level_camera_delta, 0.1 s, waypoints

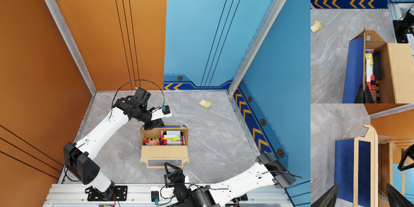R 43 693 193, -47 35 81, -1 -92 39, 78. L 28 615 387, 72 69 0, 0 1 -100, 3. Camera 875, -1 76 65, 100 1 0

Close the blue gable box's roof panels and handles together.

R500500500500500500501 L501523494490501501497
